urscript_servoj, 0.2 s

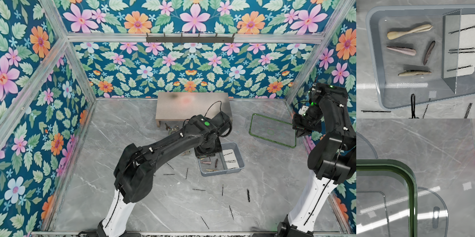R joints -20 122 120 -87 0 1, 386 -441 159, -1 0 -100, -34 -94 1, 1. L joints -51 119 110 -65 0 -58, 299 -55 145, 17 -20 -97, 10 -97 22, 1. Camera -117 69 886, 63 0 -78, 0 -100 0
servoj([-0.3558, 2.1326, 2.0942, -1.5181, -0.0021, 0.0203]) # right
rq_move(252) # right
servoj([-0.8891, 2.0803, 1.9191, -1.1261, -0.0055, -1.0096]) # left
rq_move(252) # left

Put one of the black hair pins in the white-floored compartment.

servoj([-0.3594, 2.1416, 2.0955, -1.5292, -0.0114, 0.0120]) # right
rq_move(255) # right
servoj([-0.9163, 2.0497, 1.9560, -1.0733, -0.0300, -1.0554]) # left
rq_move(255) # left
